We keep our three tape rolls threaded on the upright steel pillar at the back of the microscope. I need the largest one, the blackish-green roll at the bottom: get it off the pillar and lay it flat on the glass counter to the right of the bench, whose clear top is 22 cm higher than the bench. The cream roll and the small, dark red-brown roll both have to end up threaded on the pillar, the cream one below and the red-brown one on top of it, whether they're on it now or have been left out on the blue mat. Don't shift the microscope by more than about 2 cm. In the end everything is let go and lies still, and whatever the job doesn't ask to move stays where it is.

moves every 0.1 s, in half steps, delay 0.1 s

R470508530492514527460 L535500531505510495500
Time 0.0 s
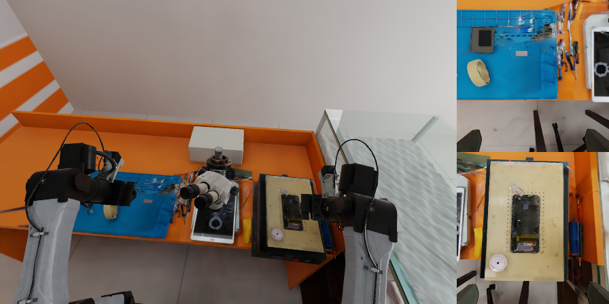C547 R575640330504586551600499494093 L424643341505589546600498493092

R438516561483528555460 L569498561511520490500
R416518591482540575461 L597498585514526484500
R403514599482550585478 L605496588513526480500
R396504593483554591490 L607490588515526480500
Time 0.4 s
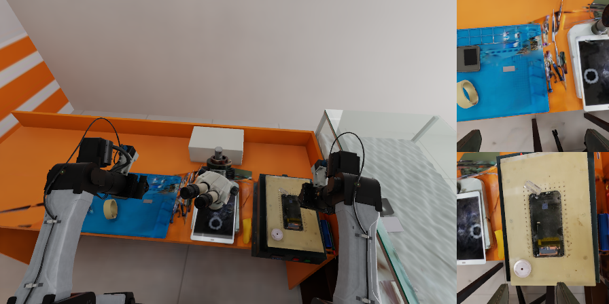C547 R568646340489591541596520481037 L434645351513587548598495482092

R392500594481556594500 L609480588519526477500
R392498596481556596500 L609474588521528477500
R391496598479554596500 L611472585519530477500
R390496592475552598500 L613474585519530477500
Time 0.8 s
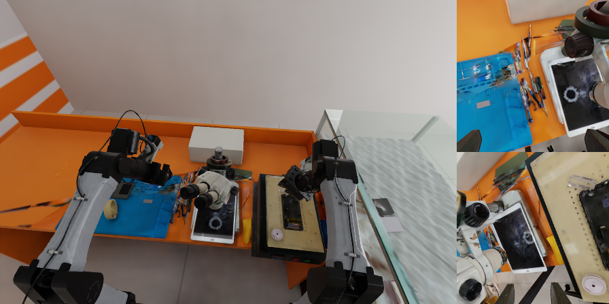C547 R554650356461583539571554455032 L450646366528581552594489467092

R387502587468550601500 L615474587519530477500
R388514580460548603500 L614480577513528480500
R390522576454546603500 L611486571510524482500
R421518539456532577500 L611496559502518486500
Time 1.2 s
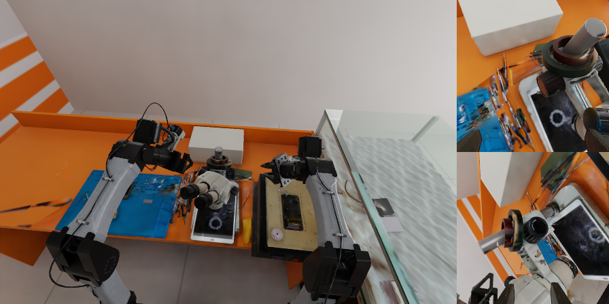C547 R538650375437560550527577442032 L467647381543574552586484452092

R454514502459518550500 L610504549496512486500
R481502495475510526500 L607514540488506490500
R490496499490504514500 L604522534485502492500
R492498499495502509500 L570510524491498493500
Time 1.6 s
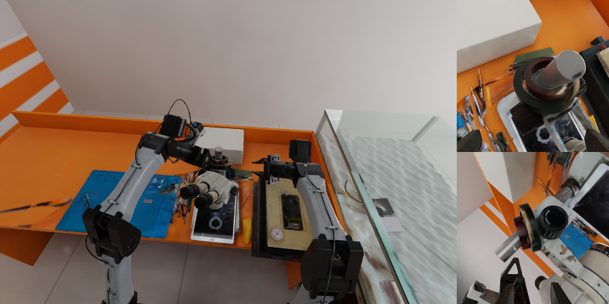C547 R532653378429552548501569428032 L485651389549575544582478447092

R492498499497500506500 L536496513497496494500
R494498499 L507480507504496497500
R494498499 L501472508506496497500
R496498501 L499478506506496497500
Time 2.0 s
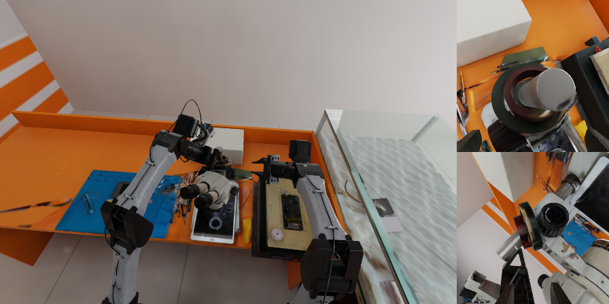C547 R531653378428550548499568426032 L491654391550576541581474448092

L501484508
L501490506
L501490506
L501492504
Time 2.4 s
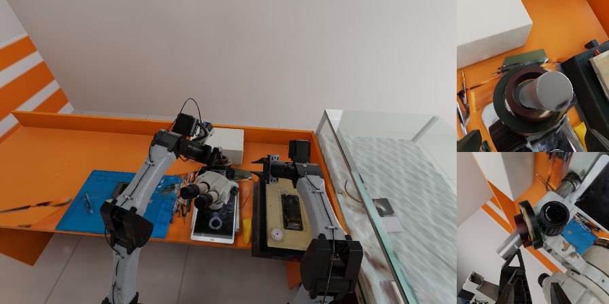C547 R531652378428550547499568426032 L491653391550576542582474449092

L502494502
hold
hold
hold
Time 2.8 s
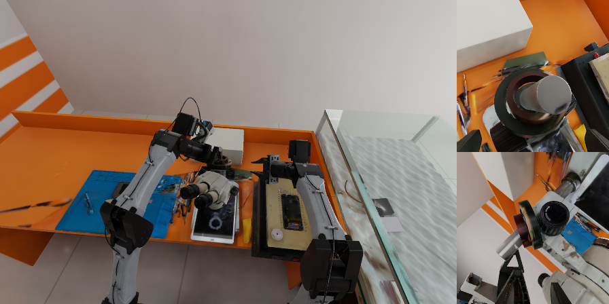C547 R530652378428550547499568426032 L491652392550575543582474449092

L507514507502502500500
L514528514504502497500
L520546515
L523556509494502501500
L534556515
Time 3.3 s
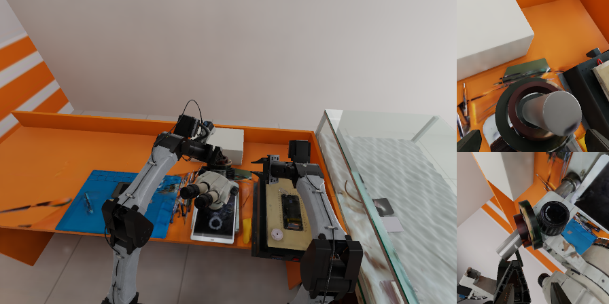C547 R530652378428550547499568426032 L493654395552572547582475448092

L540578523492500503500
L535586521488500504500
L529578518488500504500
L516550510492500503500
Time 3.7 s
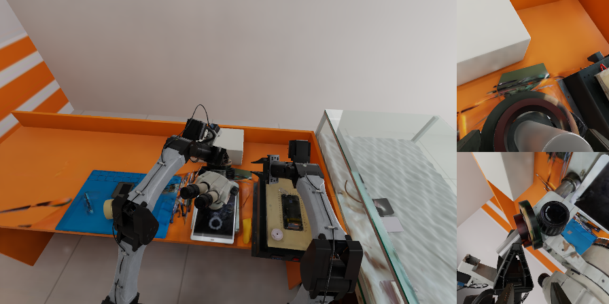C547 R530652378428550547499568426032 L499662399552572546581475447092

L509524505
L506508499
L506504499
L506506499
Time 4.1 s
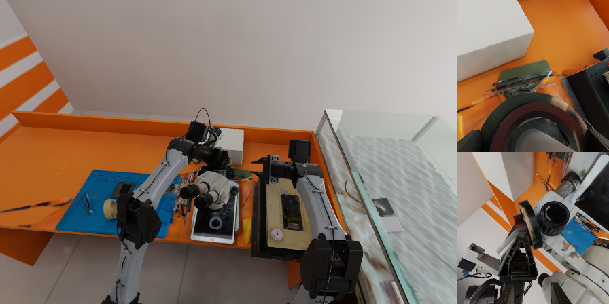C547 R530652378428550547499568426032 L500666400551573545582474448092

L506506499
L506506499498500500460
L504506499498500500460
L502504500500500500472
L502504500500500500472
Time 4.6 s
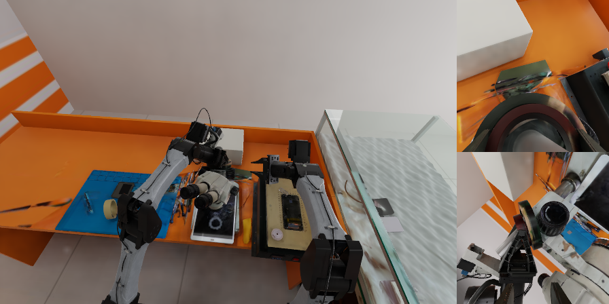C547 R530652378428550547499568426032 L500666400551573545582474448073

L500506500498500500472
L502506500
L502504500
L502504500
L500504500
L499486496516500500490
L497470494532500499490
L495452491543500502490
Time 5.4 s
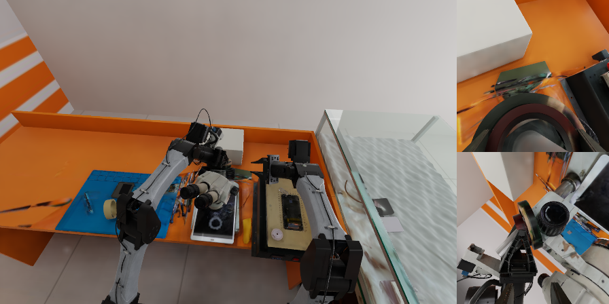C547 R530652378428550547499568426032 L501665400552571547581475447073

L490434487549500503490
L488412484551500503490
L485392482553500503490
L481370482545500504490
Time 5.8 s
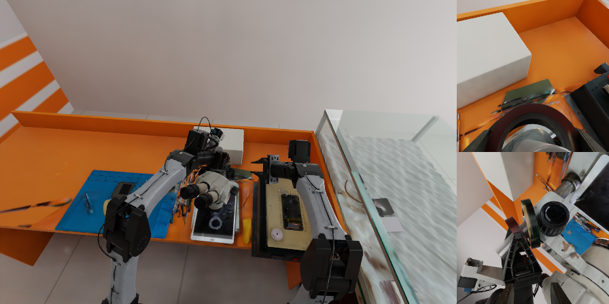C547 R530652378428550547499568426032 L502661401553558562581487443073

L482360484533500505490
L486348488525500503490
L491330495520500501490
L471362496518500499490
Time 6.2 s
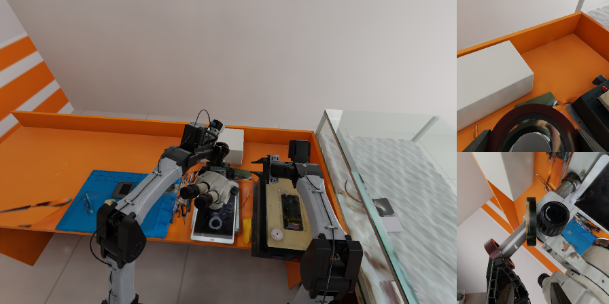C547 R530652378428550547499568426032 L501644400552551568581495442073

L449420497514500500490
L406476489505490503490
L362484481505482503490
L334474467506474501490
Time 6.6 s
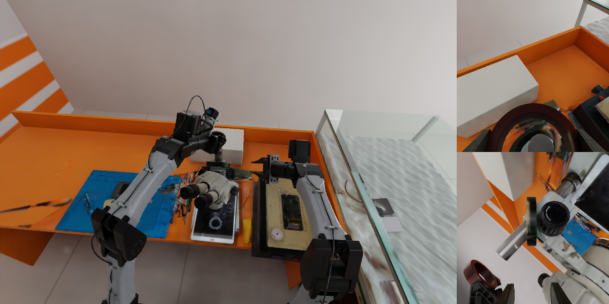C547 R530652378428550547499568426032 L495636400550550571583497444073

L330458455512472498490
R475506508 L343470443512470498490
R451514513 L354498438510470501490
R434522515 L371536429506470501490
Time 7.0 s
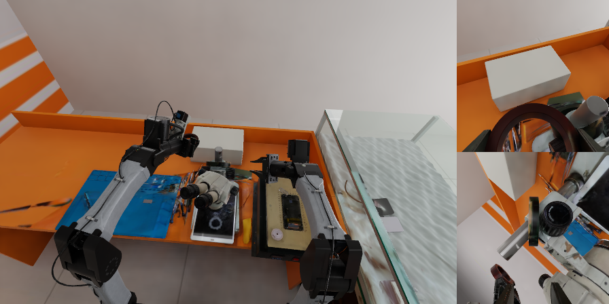C547 R528652379427549548500570429032 L469635396538548579591498458073

R434534515490504501500 L380562422504468501490
R438542517488506502500 L391580412502468502490
R440546519486508502500 L396588408502466502490
R463540509486508502500 L398592405502466500490
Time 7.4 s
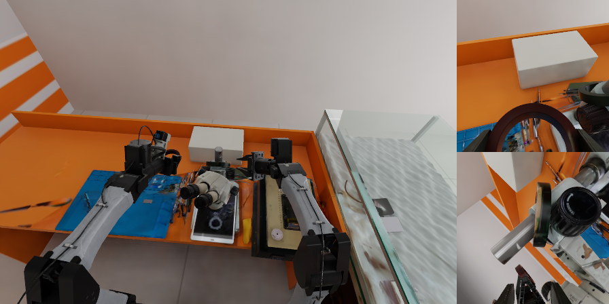C547 R516653383426547548502573431032 L453649384525547584596499472073

R488532502486508500500 L400596405502464500490
R506522499488508500500 L400600407502464500490
R508520499490506499500 L402602407502464502490
R508518497490506501500 L405604410502464502490
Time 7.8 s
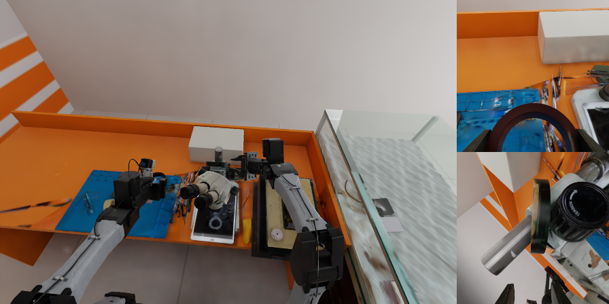C547 R512655384427548548501571430032 L439667370511547587599499488073

R506516497490506501500 L407606412502466502490
R506518497490504501500 L425610428502472500490
R505516495492502501500 L441614442500478500490
R503516495494502501500 L464620461498486500490
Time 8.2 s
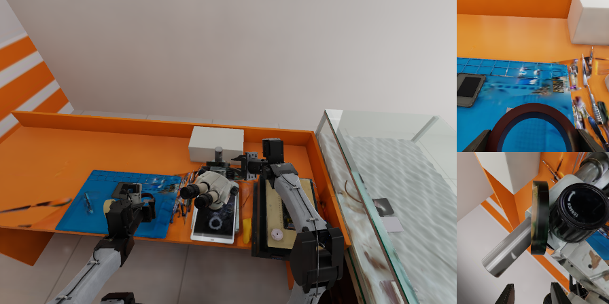C547 R512656384427549548500570429032 L426684359497545589600499503073

R501514496 L476632471494490501490
R502506498 L484598474492494501490
L486558474490494499490
L485510482
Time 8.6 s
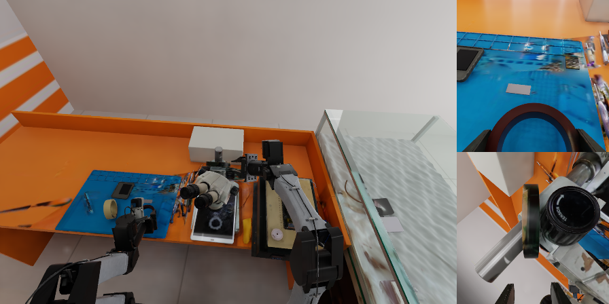C547 R512658383427550547499568427032 L425702356495546589600499506073

L484496488
L486498488
L486498488
L491496491
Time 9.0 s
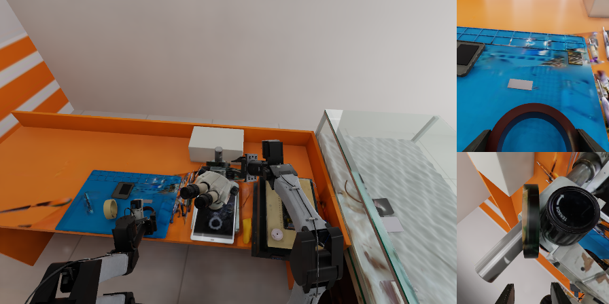C547 R512658383427550547499568427032 L424703355494547588600499507073

L493494495
L496494499
hold
hold
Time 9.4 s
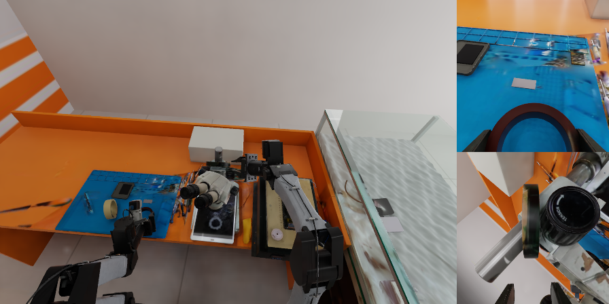C547 R512658383427550547499568427032 L423703354493546589600499508073

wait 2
R486512514 L501528506498500498490
R472524528500498500500 L500556512497498494490
R461534538 L501578506489498495490
R449532539 L501582494485498496490
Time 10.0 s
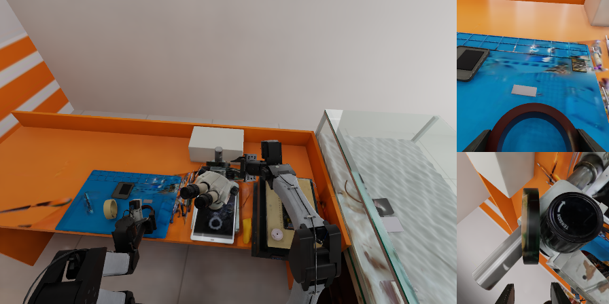C547 R511661385427551547499567426032 L423705357493543590600498509073

R452508535 L501548494492500497490
R462492532506502499500 L503530494494500499490
R467494523 L503516495
R469500512 L504514497
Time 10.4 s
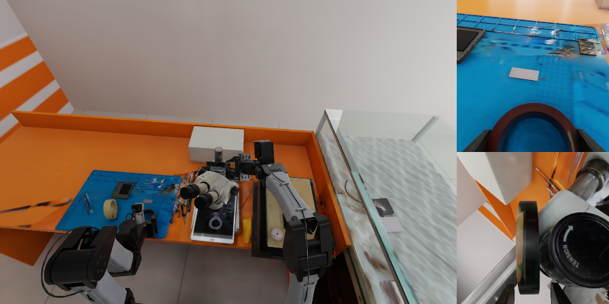C547 R506665389428551547499567426032 L422712356492545589599498510073

R483502508 L504514497494502499520
R489502508 L504514497494502499520
R489500508 L504510497496502499516
R489502508 L504508499
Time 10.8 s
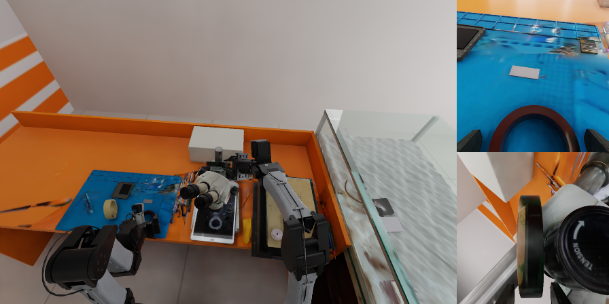C547 R504665390428551547500567426032 L422712356492546588599498510091

R491500507 L504506499
R495500505 L502504500
hold
hold
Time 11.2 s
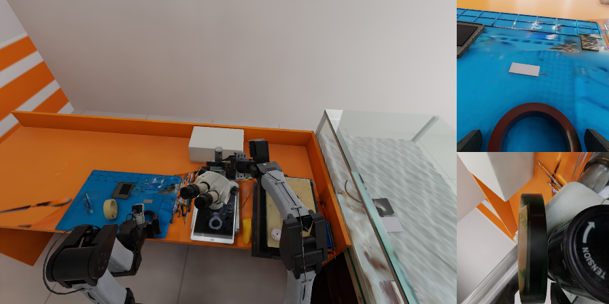C547 R503665391427551546500567426032 L422713356492547588599498510091

R502498500502500500476 L502474488
R502498500502500500476 L504450471
R502498500500500500490 L504402469508500501500
R502498498500500500490 L504380473512500500500
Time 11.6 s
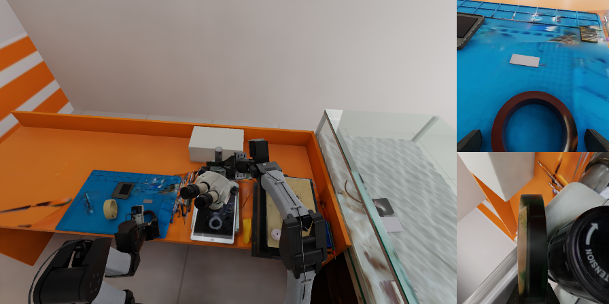C547 R503665391427551546500568426019 L423711351493552585599498510091

R505490493514500500490 L500364484513502504500
R506484487530500500490 L496350503513506506500
R509476481540500500490 L485364520500518516500
R513468476544500498490 L478392527486530526500
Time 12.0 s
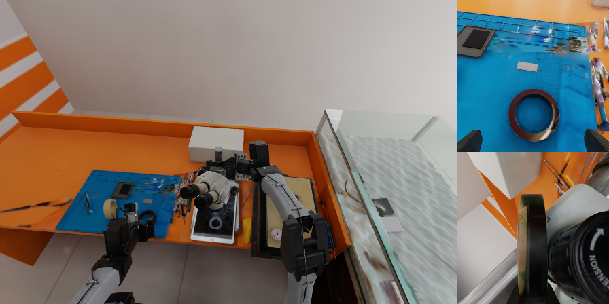C547 R503665391427545551499574432019 L422695346493556582600498510091

R510446472546500496490 L472426534469544539500
R510426472550500495490 L471448538460554546500
R509398475552500497490 L467456541458560548500
R507380475550500497490 L463458542459564550500
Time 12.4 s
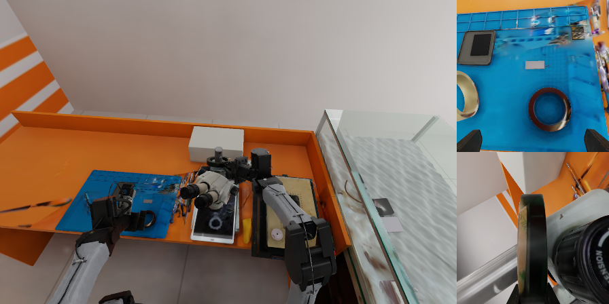C547 R504662389427534559499586449019 L417688348497576565599511491091

R505360477542500496490 L459458542457566553500
R505346479536500497490 L454460543457564553500
R504328485532498498490 L447464542455562555500
R504304485536498499490 L443468538453562555500
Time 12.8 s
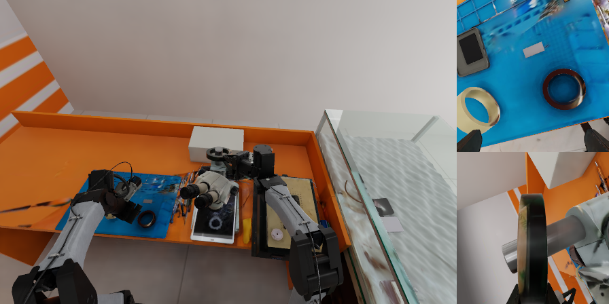C547 R504650388428528563500591459019 L412685352498592538588520456091

R527328476535498501490 L441470539451562555500
R550366467531500502490 L443470538449562556500
R596412464522514495490 L445470538449562556500
R641436468519528489490 L443470538447562556500
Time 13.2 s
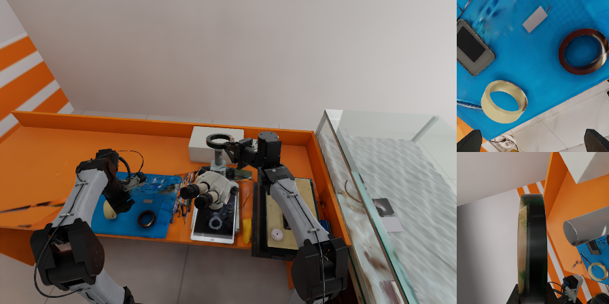C547 R506633388428523566500594467019 L405682356485598510566518427091

R669452466518540483490 L441476537449560554500
R675466467515546480490 L441480537449558552500
R677476467513550478490 L447508528458548544500
R677484469511552478490 L455534523469538537500
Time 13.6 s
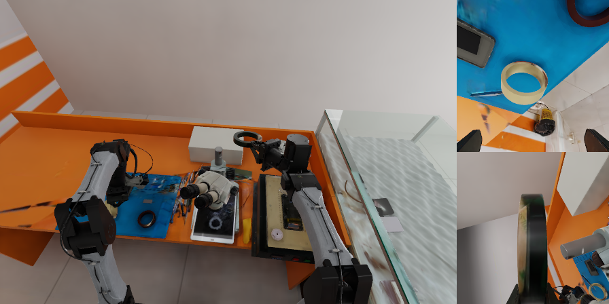C547 R532629385445525580499595470019 L397681361463592488540504409091

R677488463509552479490 L465568511481526525500
R675488455509552479490 L474598500486518516500
R672490445507552481490 L486574490485512508500
R669492440505552481490 L492536489487508506500
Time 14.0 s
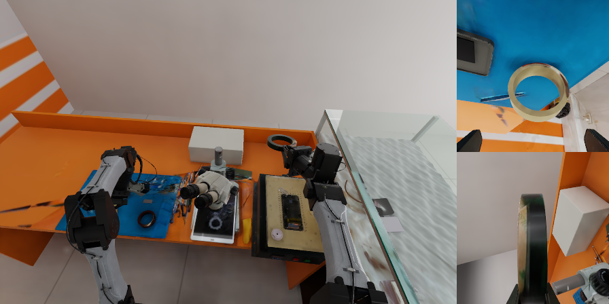C547 R561630381472528592498596471019 L393693363452587487529501404091

R664494432504552485490 L495506497495506505500
R661498427504554485490 L496502499497506505500
R658502419502554488490 L496502499497506505500
R656502415503554490490 L496502499497504505500
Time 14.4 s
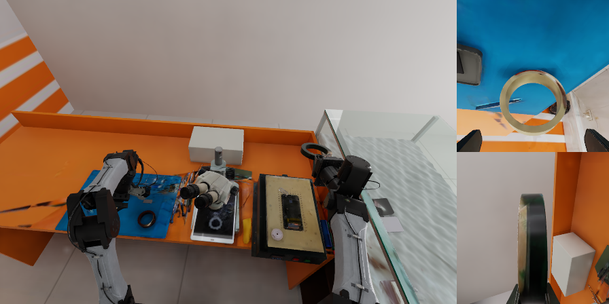C547 R588633373501530595494595470019 L392696362451586485528499404091

R655498413505554489490 L498500498497504505500
R653498412505554489490
R651498412503552492490
R649500412503552492490
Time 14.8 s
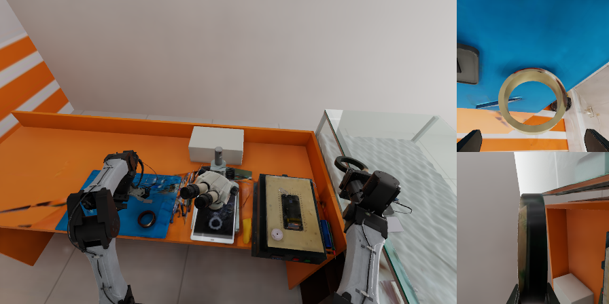C547 R615637362530531590487595471019 L392696362450585484526498404091

R637512426503546494490
R629536441499540496490
R614566462498532500490
R603576471498528502490
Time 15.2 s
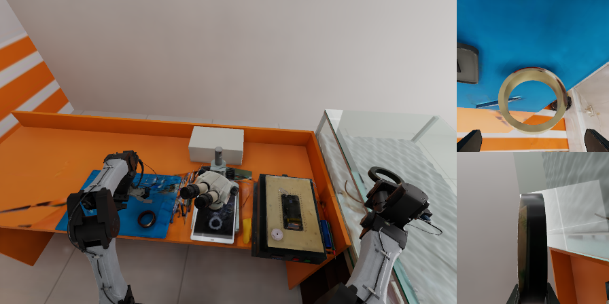C547 R637638352552528581485596476019 L392696362449585484526498404091

R564552479498518502490
R532524481500510500490
R512496482502506498490
R508490485503504495490
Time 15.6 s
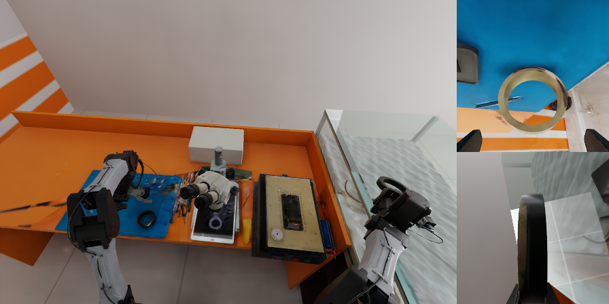C547 R647648351557531576481595476019 L392696362449585484526498404091

R508492483
R508492483
R504494485
R499490492
